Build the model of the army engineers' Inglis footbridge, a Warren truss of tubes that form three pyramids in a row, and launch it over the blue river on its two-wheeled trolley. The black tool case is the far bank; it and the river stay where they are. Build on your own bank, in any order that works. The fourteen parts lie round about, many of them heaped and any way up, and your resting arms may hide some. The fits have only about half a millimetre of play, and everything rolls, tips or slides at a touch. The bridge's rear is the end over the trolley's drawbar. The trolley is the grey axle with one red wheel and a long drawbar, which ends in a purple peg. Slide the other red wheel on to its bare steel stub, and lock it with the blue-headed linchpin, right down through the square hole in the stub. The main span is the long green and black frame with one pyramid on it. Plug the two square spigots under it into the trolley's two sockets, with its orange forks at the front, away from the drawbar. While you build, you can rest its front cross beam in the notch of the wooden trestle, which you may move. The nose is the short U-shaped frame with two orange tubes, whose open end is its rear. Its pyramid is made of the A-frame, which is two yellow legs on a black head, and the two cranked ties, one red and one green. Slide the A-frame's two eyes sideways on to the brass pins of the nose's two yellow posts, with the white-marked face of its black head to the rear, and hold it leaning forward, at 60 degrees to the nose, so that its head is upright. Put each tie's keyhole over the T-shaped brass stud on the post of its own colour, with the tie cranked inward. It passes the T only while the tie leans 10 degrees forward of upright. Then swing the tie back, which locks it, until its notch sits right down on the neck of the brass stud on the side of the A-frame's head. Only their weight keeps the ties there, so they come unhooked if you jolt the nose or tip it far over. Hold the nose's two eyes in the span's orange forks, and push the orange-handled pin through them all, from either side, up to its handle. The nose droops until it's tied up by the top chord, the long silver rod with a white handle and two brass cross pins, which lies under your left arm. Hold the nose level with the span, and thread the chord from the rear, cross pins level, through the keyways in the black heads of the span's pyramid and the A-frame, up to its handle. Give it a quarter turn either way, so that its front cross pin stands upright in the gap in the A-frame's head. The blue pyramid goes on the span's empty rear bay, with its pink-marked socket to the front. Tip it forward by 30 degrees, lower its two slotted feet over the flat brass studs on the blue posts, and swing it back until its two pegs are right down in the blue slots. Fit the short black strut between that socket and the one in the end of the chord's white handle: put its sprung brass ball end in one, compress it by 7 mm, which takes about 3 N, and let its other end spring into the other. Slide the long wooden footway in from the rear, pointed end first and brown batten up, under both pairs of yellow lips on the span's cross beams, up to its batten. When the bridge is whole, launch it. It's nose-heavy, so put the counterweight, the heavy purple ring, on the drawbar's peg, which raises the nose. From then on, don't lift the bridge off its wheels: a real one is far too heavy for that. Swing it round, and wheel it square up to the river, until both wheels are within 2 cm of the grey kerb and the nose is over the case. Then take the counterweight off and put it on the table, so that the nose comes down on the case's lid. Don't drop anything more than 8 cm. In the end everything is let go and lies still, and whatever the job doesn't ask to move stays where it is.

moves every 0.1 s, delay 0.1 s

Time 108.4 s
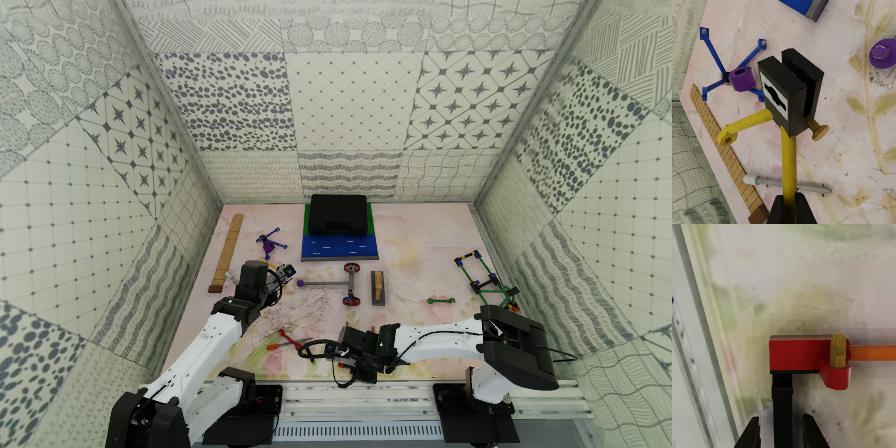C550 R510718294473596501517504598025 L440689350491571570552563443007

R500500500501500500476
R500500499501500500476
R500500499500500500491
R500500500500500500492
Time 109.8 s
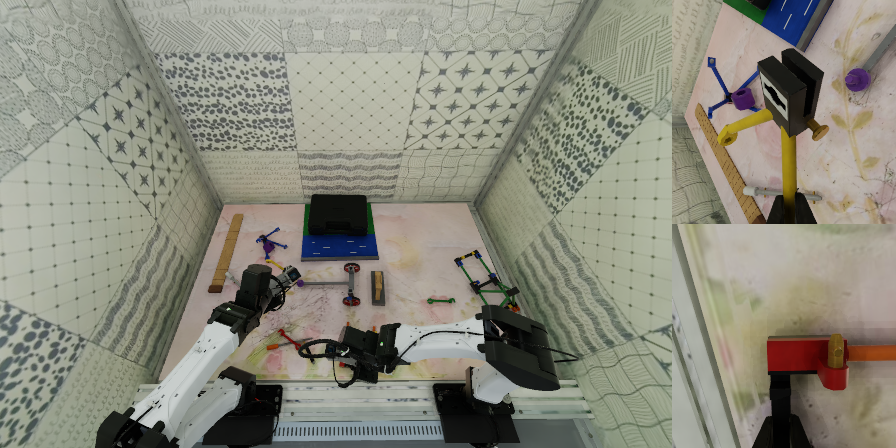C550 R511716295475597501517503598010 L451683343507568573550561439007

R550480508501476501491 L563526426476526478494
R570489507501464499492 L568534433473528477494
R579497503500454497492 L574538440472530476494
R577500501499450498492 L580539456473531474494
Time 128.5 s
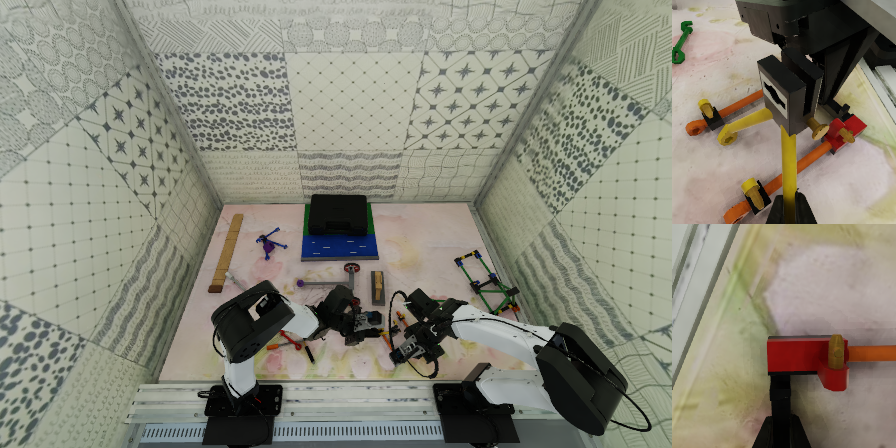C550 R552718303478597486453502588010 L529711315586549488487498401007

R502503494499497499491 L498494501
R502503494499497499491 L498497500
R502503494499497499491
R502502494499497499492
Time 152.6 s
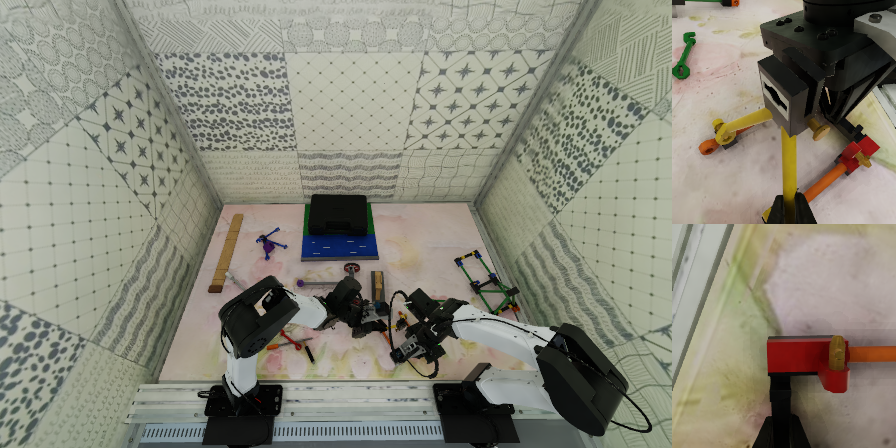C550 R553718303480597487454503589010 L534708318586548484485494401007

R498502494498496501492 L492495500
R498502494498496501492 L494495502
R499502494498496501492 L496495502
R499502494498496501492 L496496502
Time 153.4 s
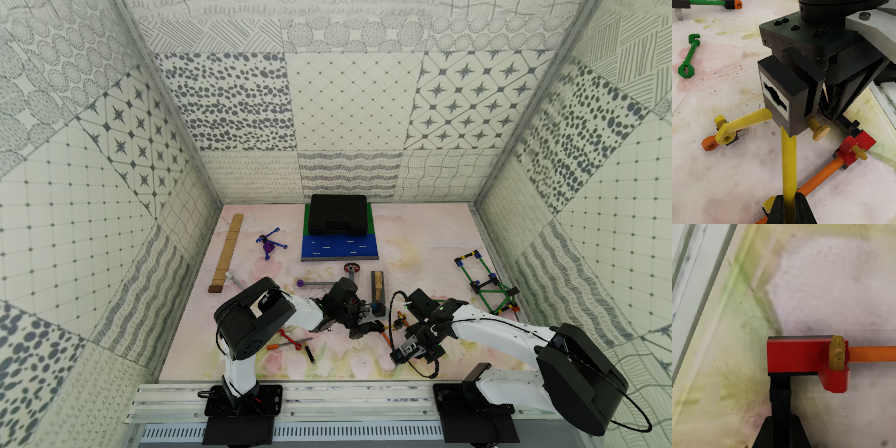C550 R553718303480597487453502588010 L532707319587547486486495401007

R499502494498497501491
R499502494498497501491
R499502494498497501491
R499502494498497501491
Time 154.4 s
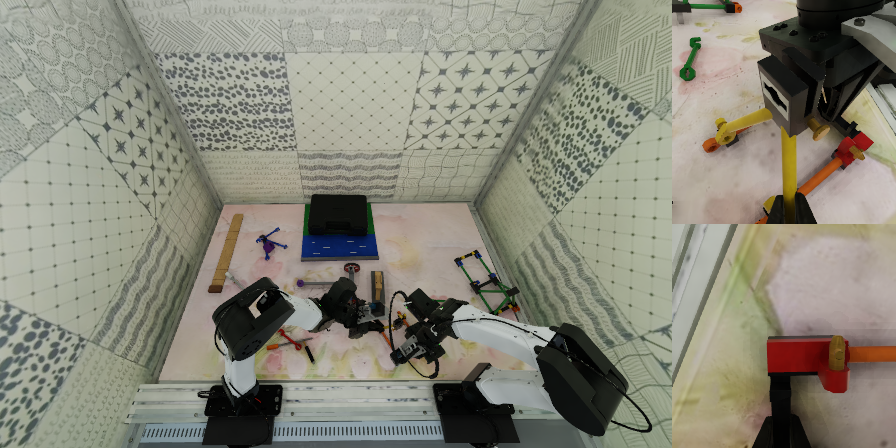C550 R553718303480597487453502588010 L532707318587547485486495401007

R499502494498497501491 L495502494502499502494
R499502494498497501491 L498502495
R499502494498498501491 L499504494502500503494
R499502494498498501491 L499506495502500504494
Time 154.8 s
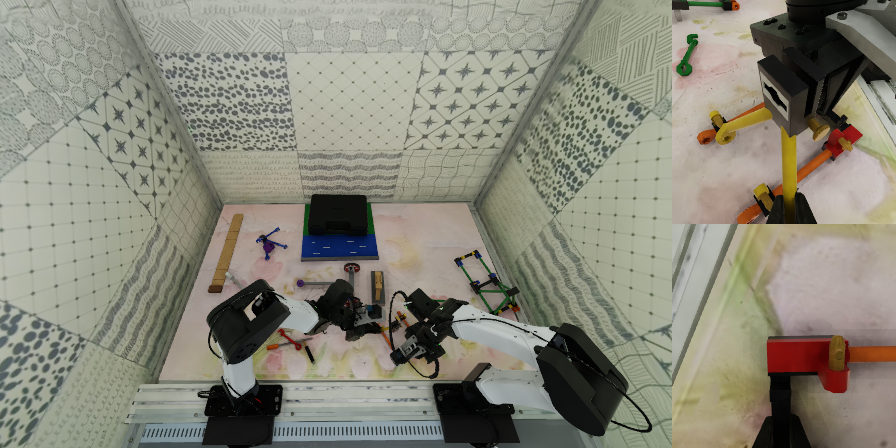C550 R553718303480597487453502588010 L530707316587547485486495401007

R499502494498498501491 L500505496502500503494
R499503493498498501491 L500506497501499504494
R499502494498498501491 L499506498501499504494
R499502494498498501491 L499506498501499503494
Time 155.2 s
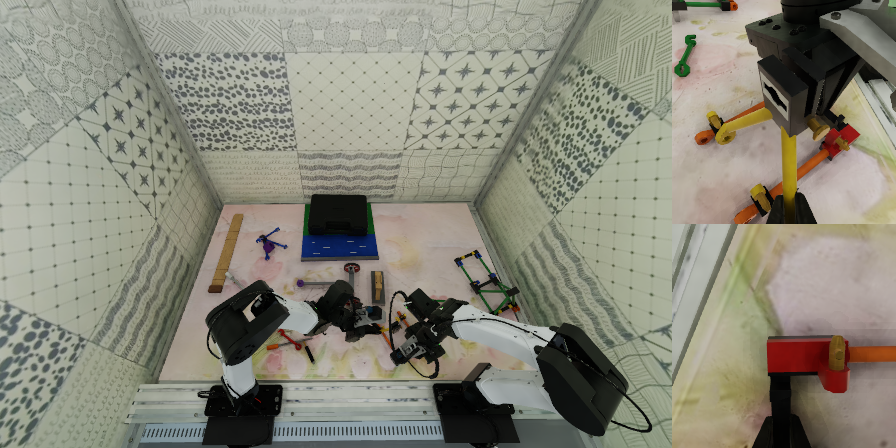C550 R553718303480597487453502588010 L530707316587547485486496401007

R499502494498498501491 L499506498501499503494
R499502494498498501491 L500506498501499503494
R499502494498498501491 L500504498
R499502494498498501491 L500503499
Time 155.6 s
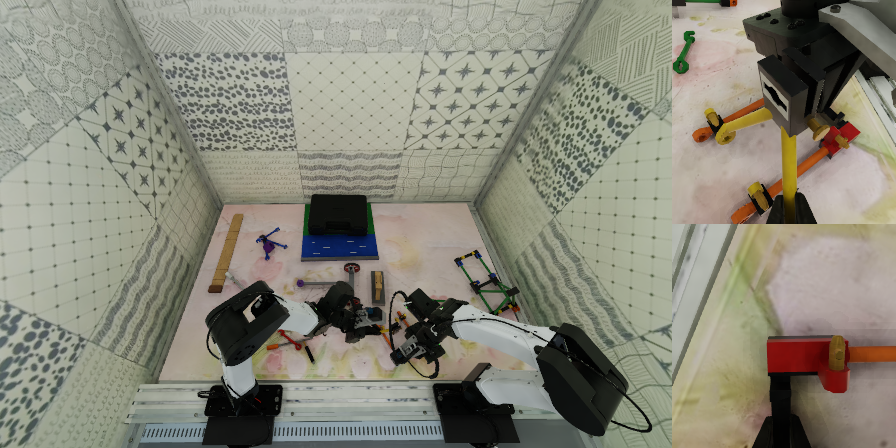C550 R553718303480597487453502588010 L530708315586549486486496401007

R499502494498498501491 L499502500
R499502494498498501491
R499502494498498501491
R499502494498498501491
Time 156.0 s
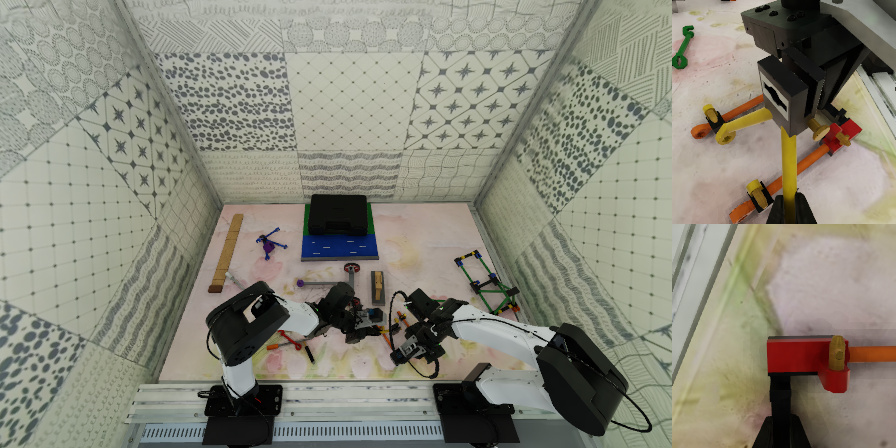C550 R553718303480597487453502588010 L529708315586550487487496401007

R499502494498498501491
R499502494498498501491 L503500501
R499502494498498501491 L505500503
R499502494498498501491 L506500504
R499502494498498501491 L506500504
R499502494498498501491 L506499504
R499502494498498501491 L506500503
R499502494498498501491 L506500503
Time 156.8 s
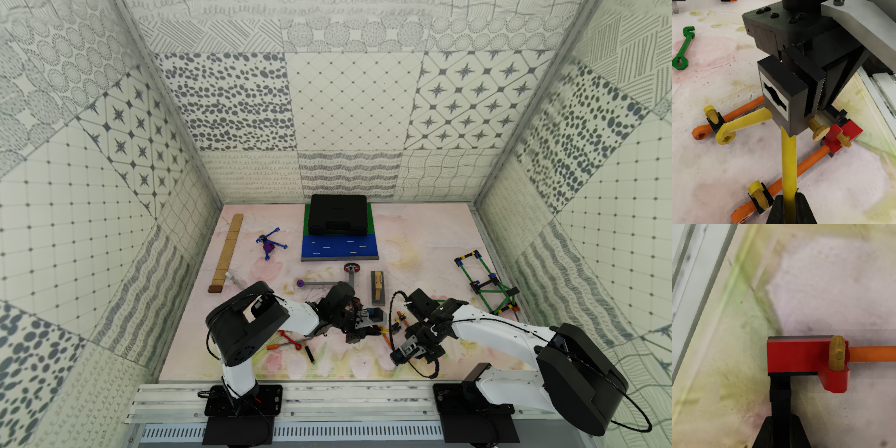C550 R553718303480597487453502588010 L530708315586550487487496401007

R499502494498498501491 L506500503
R499502494498498501491 L505500504
R499502494498498501491 L504502503
R499502494498498501491 L502504501
R499502494498498501491 L500504500
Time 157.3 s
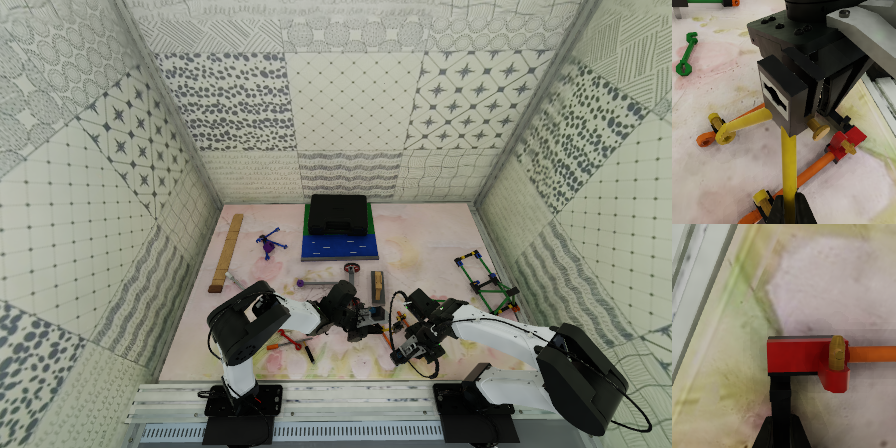C550 R553718303480597487453502588010 L531708316586550487487497401007

R499502494498498501491
R499502494498498501491
R499502494498498501491
R499502494498498501491 L503499502
R499502494498498501491 L506499503
R499502494498498501491 L505499503
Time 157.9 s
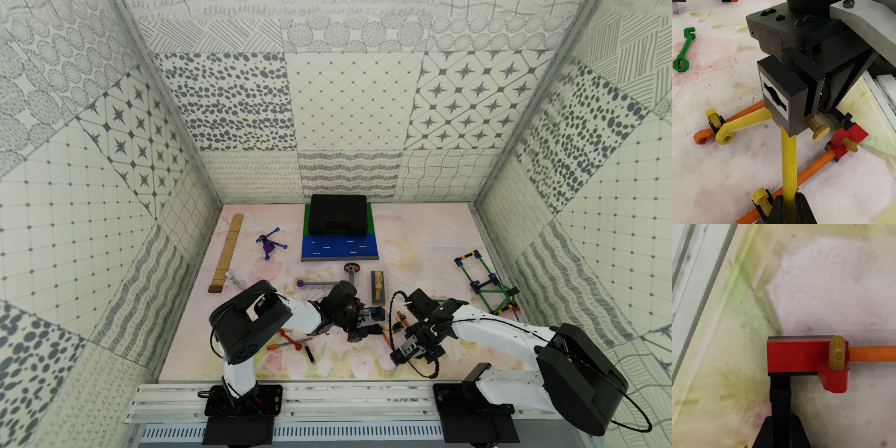C550 R553718303480597487453502588010 L532708317586550487487497401007

R499502493498498501491 L503500501
R499502494498498501491
R499502494498498501491
R499502494498498501491
R499502494498498501491
R499502494498498501491
R499502494498498501491
R499502494498498501491
R499502494498498501491 L501501501
R499502494498498501491 L502501502
R499502494498498501491 L504500503
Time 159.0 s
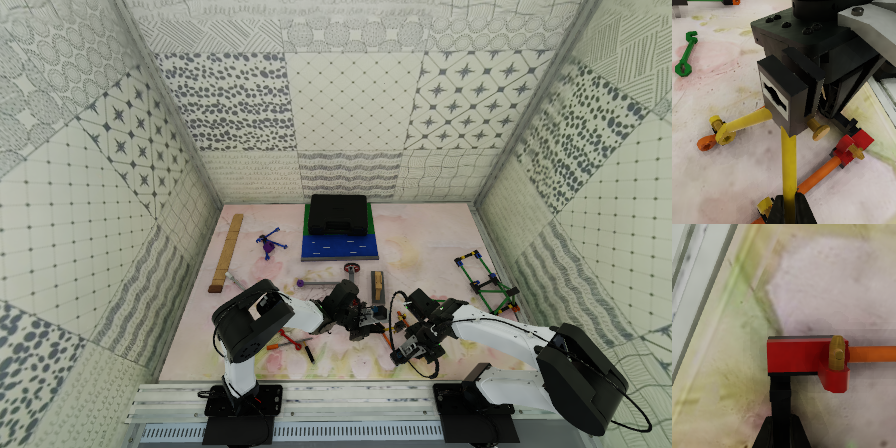C550 R553718303480597487453502588010 L533708317586550487486497401007

R499502494498498501491 L504498503500499500494
R499502494498498501491 L505498503
R499502494498498501491 L506499504
R499502494498498501491 L506499504
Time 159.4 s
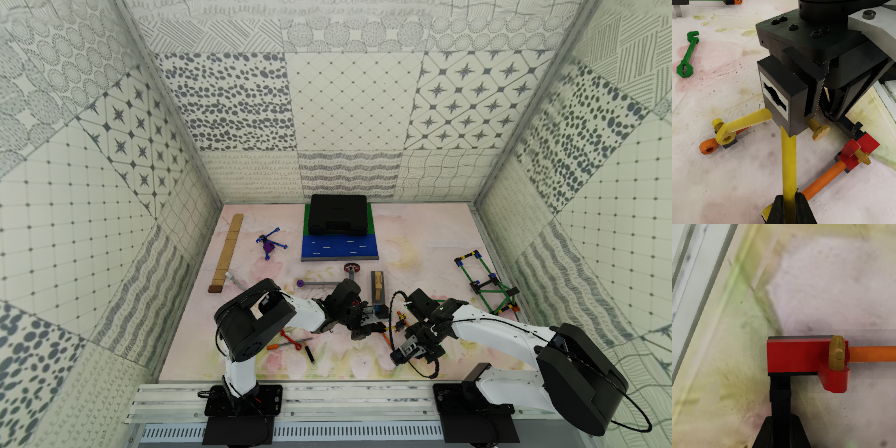C550 R553718303480597487453502588010 L534708318586550487487496401007

R499502494498497501491 L507498505
R499502494498498501491 L507498504
R499502494498497501492 L507498504
R499502494498498501491 L505498503
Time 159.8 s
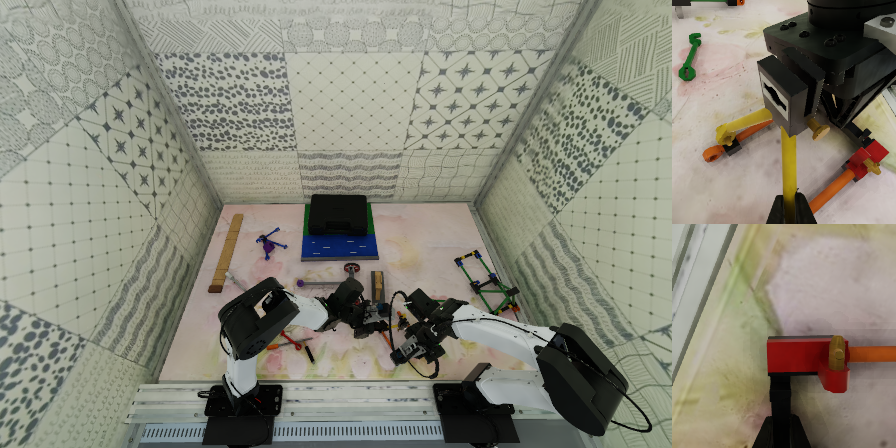C550 R553718303480597487453502588010 L536708319585550487487496401007

R499502494498497501491 L504498503
R499502493498497501491 L500500500500500500494
R499502493498497501492
R499502494498497501492
R499502493498497501492
R499502494498497501514
R499502494498497501512
R499502494498497501510
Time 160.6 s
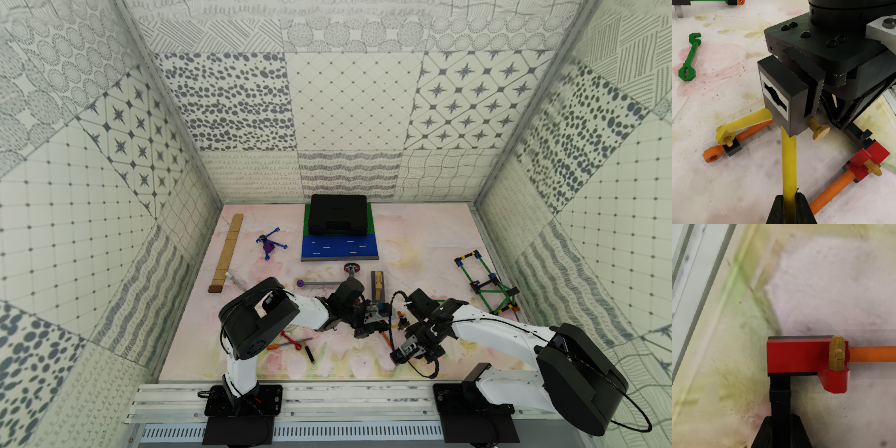C550 R553718304479597488453501588021 L536708319585550487487496401007

R499500493498498500500
R499499494498498500500
R499499494
R500499496
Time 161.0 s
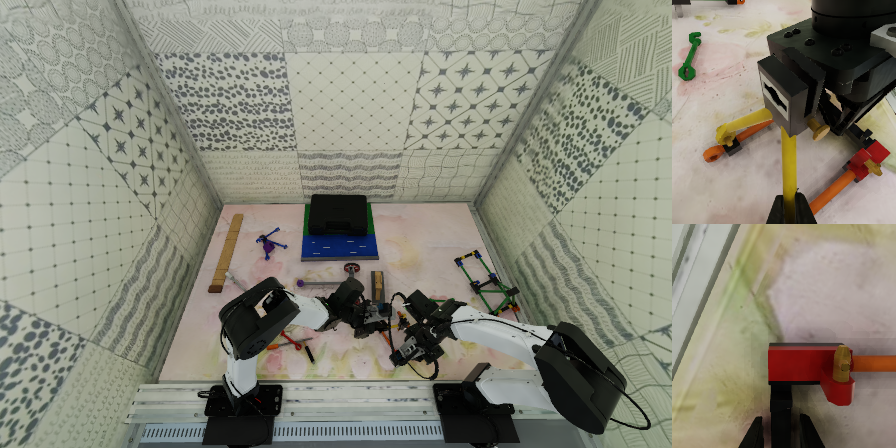C550 R552719303480597487451501587021 L536708319585550487487496401007

R500499496
R500499497
R500499498
hold
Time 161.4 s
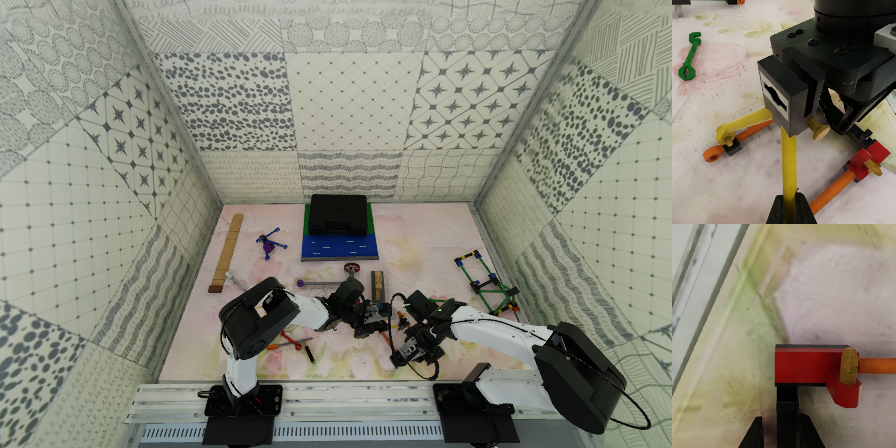C550 R552718302480597486451503587021 L536708319585550487487496401007

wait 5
L500501500
hold
hold
hold
hold
L500502500
L500504500
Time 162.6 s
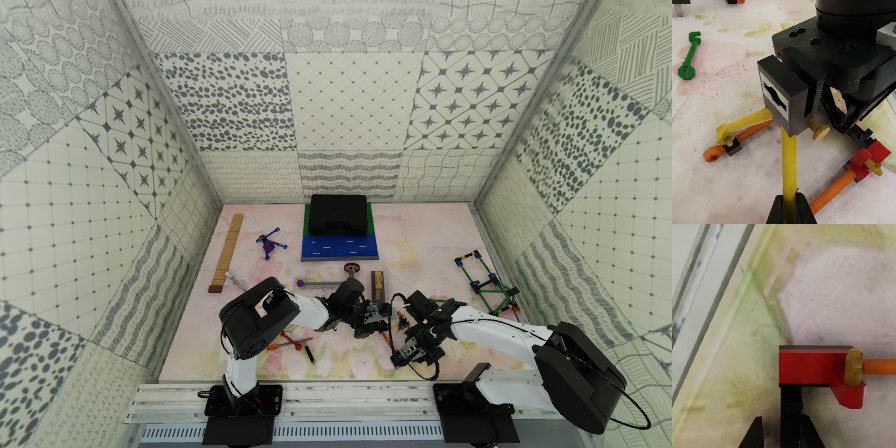C550 R552718302480597485451503587021 L536709319585550487487496401007

L500505500
L499505499
L499506499
L498507499
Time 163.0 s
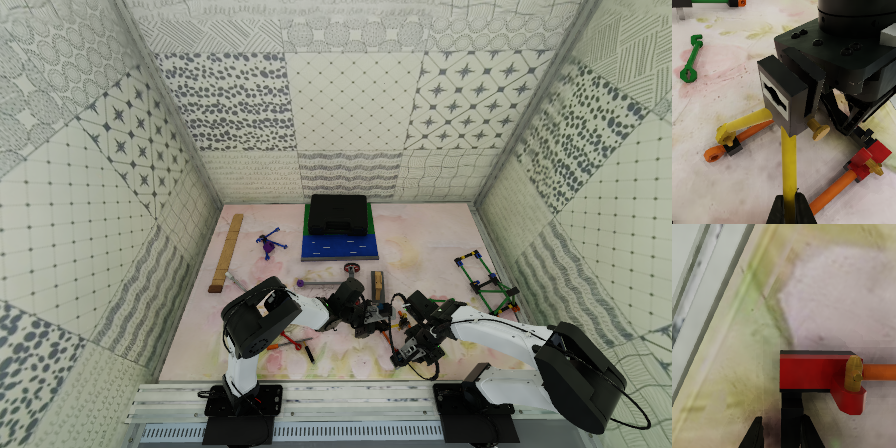C550 R552718302480597485451503587021 L537709319586549487487497401007

L498507498
L497508498
L497509498
L496509498
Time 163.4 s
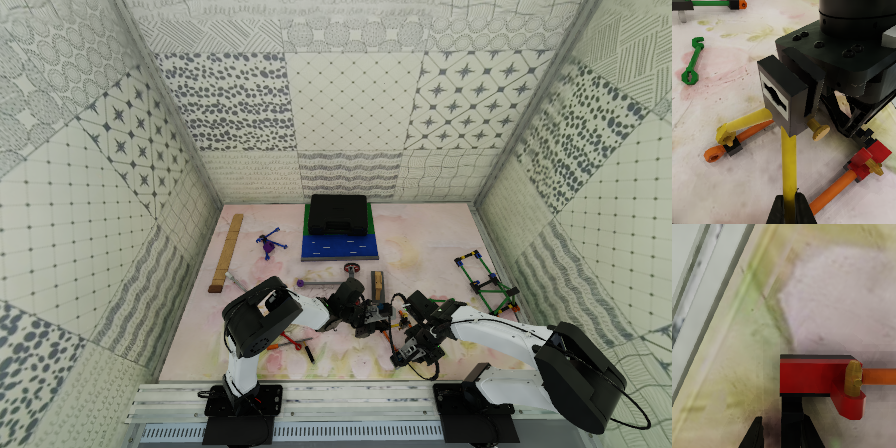C550 R552718302480597485451503587021 L537709320587549488487498401007

L496510497498500503494
L496510497498500503494
L496510497498500503494
L495511497498500503494
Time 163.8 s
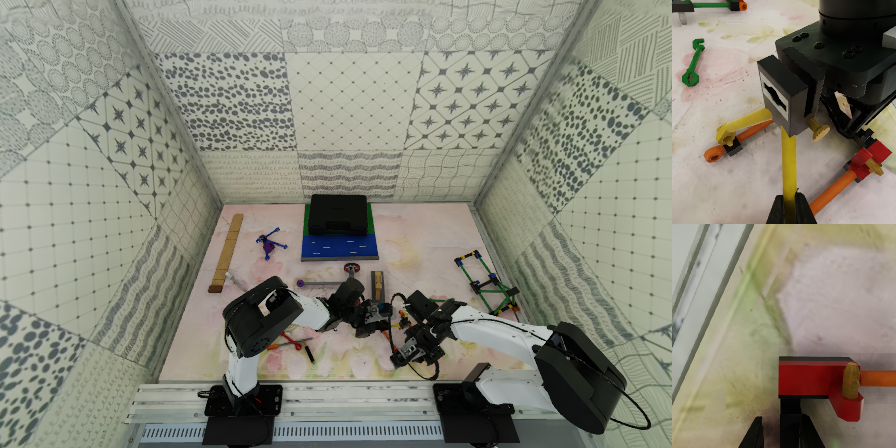C550 R552718302480597485451503587021 L537709320587548488487498401007

L495511497498500503494
L495511497498500503494
L495511497498500503494
L495511497498499504494
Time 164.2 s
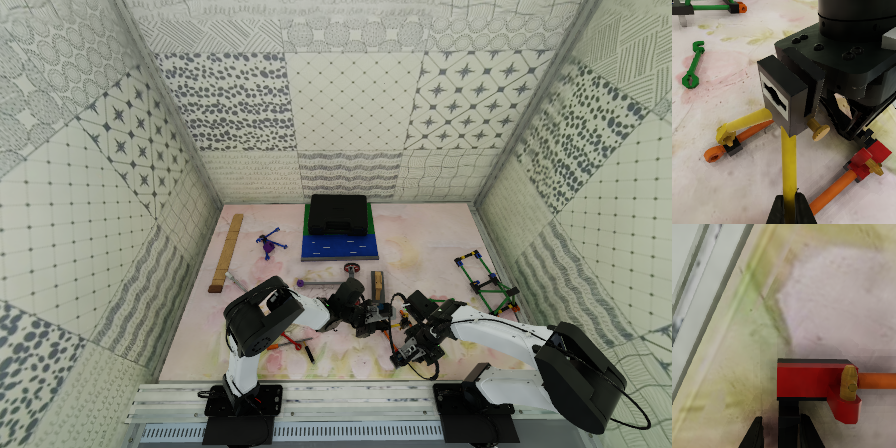C550 R552718302480597485451503587021 L538709320587547487486499401007

L494511497498499504494
L494511497498499504494
R500492503501500501500 L494511497498499504494
R500483505 L494510497498499504494
R508474506501502502500 L494510497498499504494
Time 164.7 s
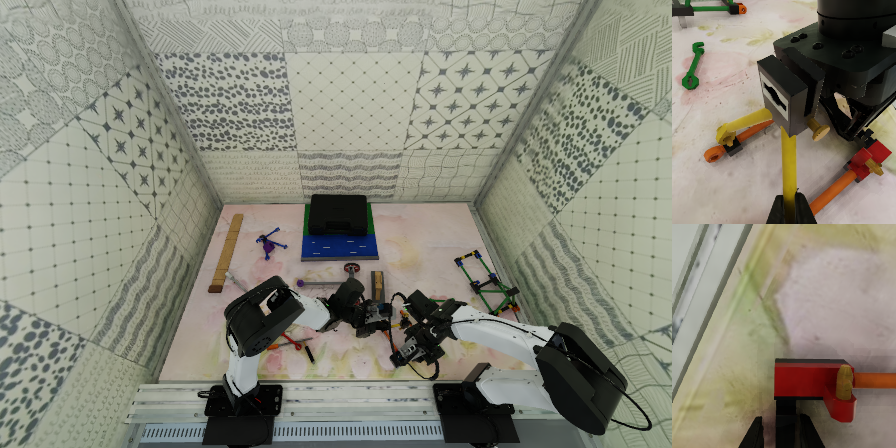C550 R551716303478597487450501587021 L538709320587547487486499401007

R518470503499503501500 L494510497498499504494
R546475503496508500500 L494510497498499504494
R566480502494512499500 L494510497498499504494
R571486517493515501506 L494509497498499504494
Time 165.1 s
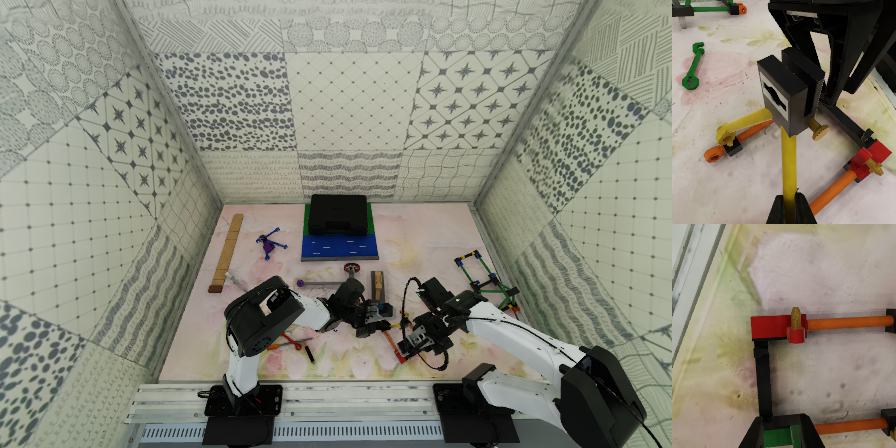C550 R562707310474596494464496593021 L538709320587547487486499401007

R562488528494513503506 L495509497498499504494
R542492548495512506506 L495508497498500504494
R528497560497513508500 L495508497498500504494
R518502565499513508500 L495507497498500504494
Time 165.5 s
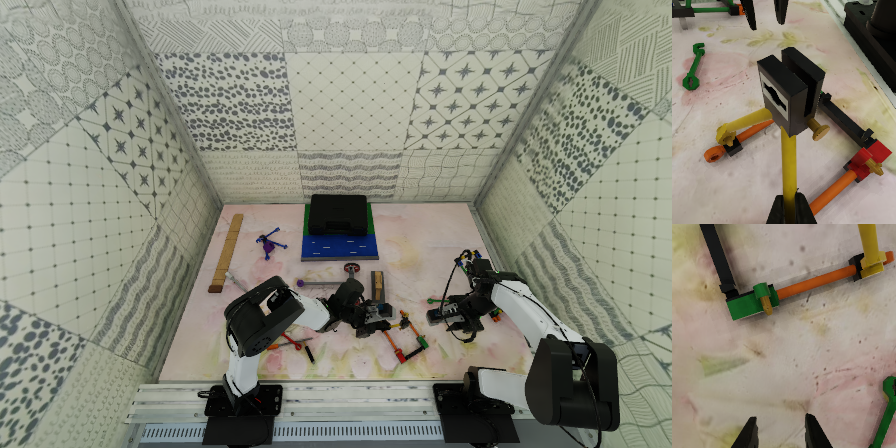C550 R580703325470595495486501599028 L538709320587547487486499401007

R515505568500514508500 L495507497497499504494
R509509551500511506500 L495507497497499504494
R503513535499508504500 L495507497498500504494
R498515514498505503500 L495507497498500504494
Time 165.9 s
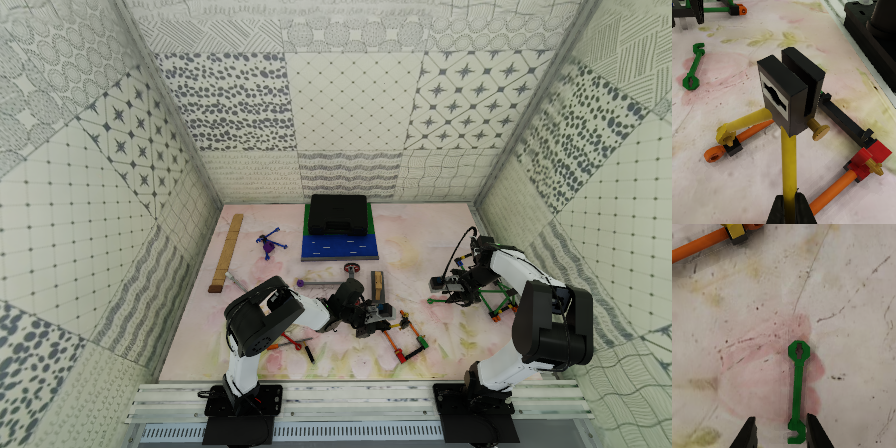C550 R584705344465594501495498600028 L538709320587547487486499401007

R497515505497504502500 L495506497498500504494
R498512501498503502500 L495506497497500504494
R498510499498502502500 L495506497497500504494
R498509496497502502500 L495505497497500504494
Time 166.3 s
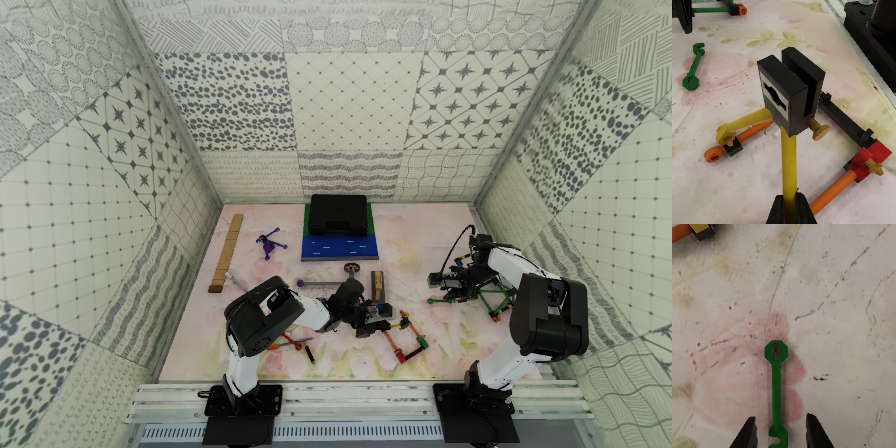C550 R584706347465594503498496600028 L538709320587547487486499401007

R498509494496502502500 L495505498498499504494
R498509493495502502500 L495505498498499504494
R498509493495501502500 L495505498498499504494
R498508493495501502500 L495504497497500504494
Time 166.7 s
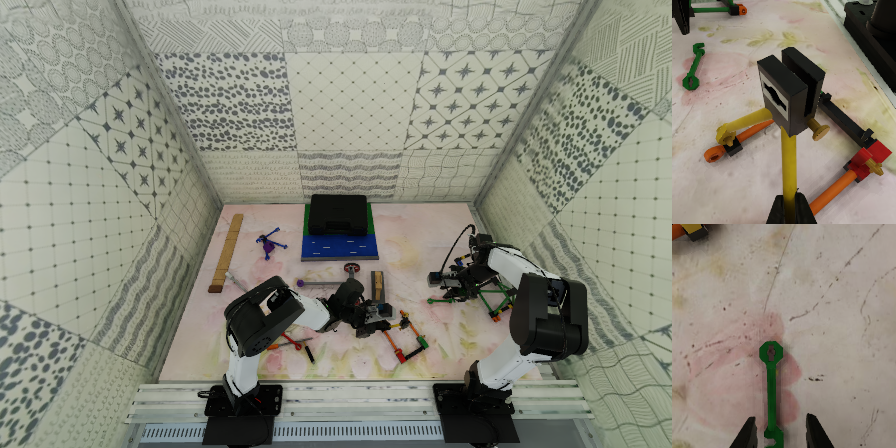C550 R584707347464593502499497600028 L538709320587547487486499401007

R499506494497501501500 L495504497497500504494
R499503496 L495504497498500504494
L495503498498499504494
L495503498497499504494
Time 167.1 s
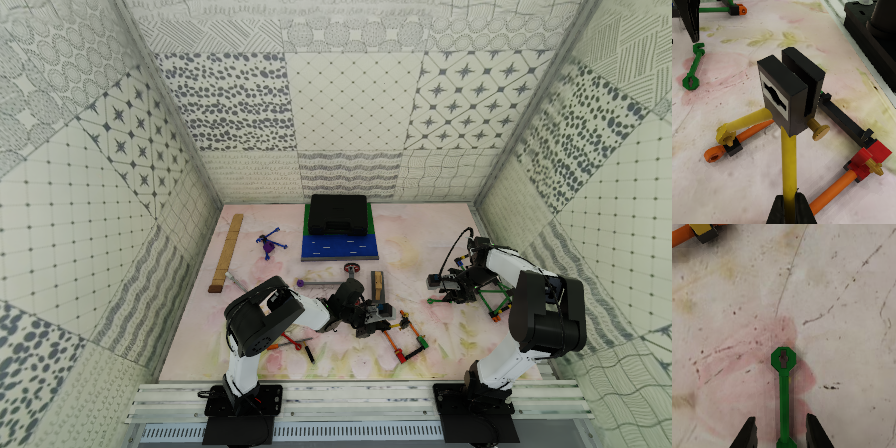C550 R584709345463593499499500600028 L538709320587547487486499401007

R501498502 L495502497497500504494
R501499501 L495502497498500504494
R500499501 L495502497498500504494
R500499501 L495501498498499504494
L495501498498500504494
